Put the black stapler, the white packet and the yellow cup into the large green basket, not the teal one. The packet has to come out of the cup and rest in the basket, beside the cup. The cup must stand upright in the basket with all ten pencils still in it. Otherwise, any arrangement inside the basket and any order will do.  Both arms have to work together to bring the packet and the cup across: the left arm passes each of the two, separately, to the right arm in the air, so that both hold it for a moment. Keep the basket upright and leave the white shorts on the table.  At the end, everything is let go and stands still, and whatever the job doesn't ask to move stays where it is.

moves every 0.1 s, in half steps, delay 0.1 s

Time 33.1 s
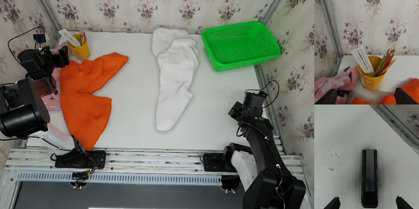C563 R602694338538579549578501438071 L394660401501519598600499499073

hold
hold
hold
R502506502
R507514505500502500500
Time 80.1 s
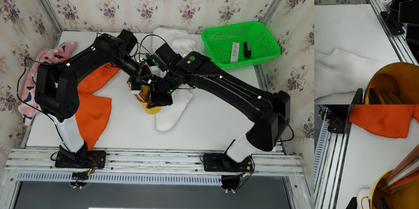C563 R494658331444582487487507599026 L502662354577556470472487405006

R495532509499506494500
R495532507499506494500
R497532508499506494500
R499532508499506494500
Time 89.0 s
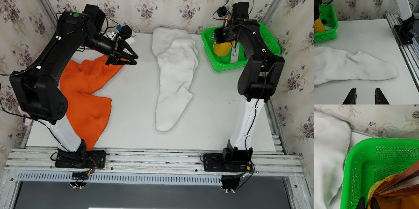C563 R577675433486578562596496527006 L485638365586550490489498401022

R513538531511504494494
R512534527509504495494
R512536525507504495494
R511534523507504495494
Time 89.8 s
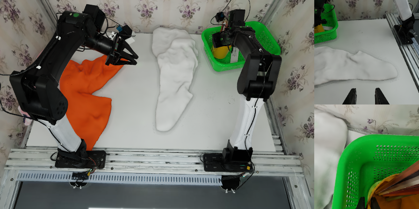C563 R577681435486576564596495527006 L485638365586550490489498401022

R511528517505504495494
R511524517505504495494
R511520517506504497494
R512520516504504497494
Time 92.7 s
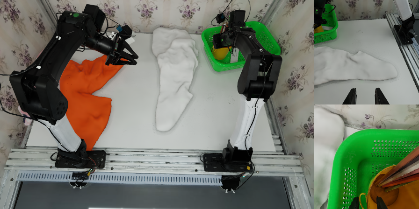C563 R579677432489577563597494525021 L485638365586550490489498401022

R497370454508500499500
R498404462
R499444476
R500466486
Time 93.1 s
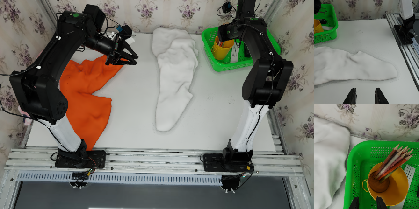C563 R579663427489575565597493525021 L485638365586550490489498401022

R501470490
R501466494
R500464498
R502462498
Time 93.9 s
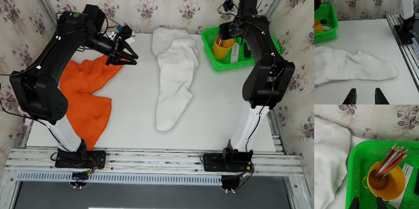C563 R579658426489575566597493524021 L485638365586550490489498401022

hold
R500508500
R500508500
R500508500
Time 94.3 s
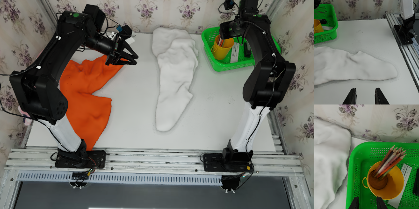C563 R579658426489575566597493524021 L485638365586550490489498401022

R500506502
R500506502
R500506500
R500506502
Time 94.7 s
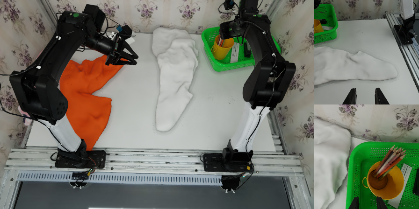C563 R579658426489575566597493524021 L485638365586550490489498401022

R500506502
R500506500
R498506500
R498506502
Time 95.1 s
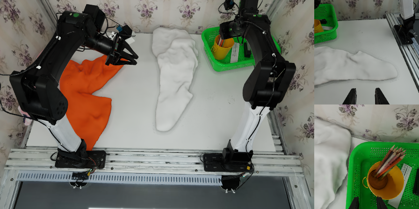C563 R579658426489575566597493524021 L485638365586550490489498401022

R500506500
R500506500
R500506500
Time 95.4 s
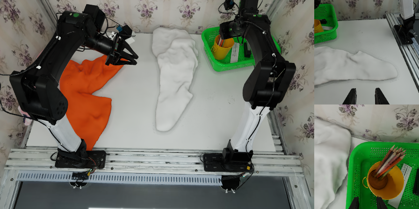C563 R579658426489575566597493524021 L485638365586550490489498401022

R500506500
R500504500
R500506502
R500504500
R500504500
R500504500
R498504500
R500504500
R500504500
R500504502
done
